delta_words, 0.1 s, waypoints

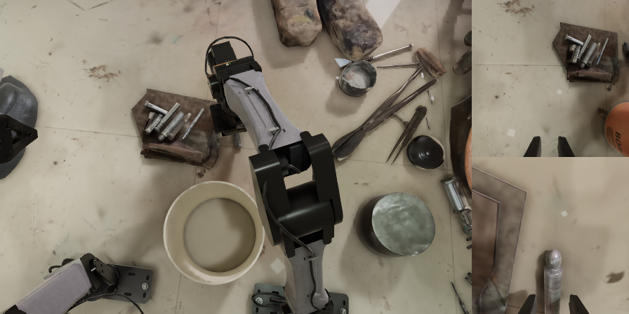R 0 725 268, 0 100 0, 98 0 22, 29. L -343 488 171, 24 89 40, 97 -20 -12, 16. Camera 749, 0 97 26, 100 0 0

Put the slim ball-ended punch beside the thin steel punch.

R right 2 down 9 near 5 tipaway 0 close 17 L right 0 tipaway 0 close 1
